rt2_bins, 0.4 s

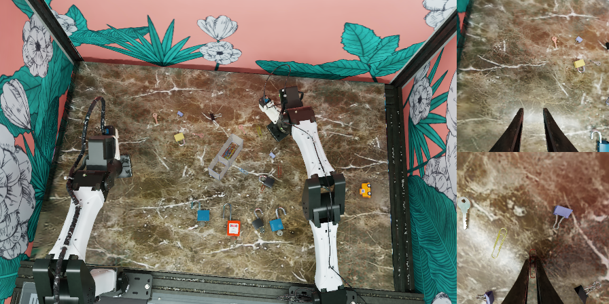R 538 -148 14, 21 19 -96, 68 -74 0, 9. L 353 324 127, 48 3 -88, 15 -99 5, 29. Camera 61 -17 1226, 30 2 -95, 8 -100 0

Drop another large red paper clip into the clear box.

0 118 134 161 142 141 40 241 128 128 128 128 128 128 177
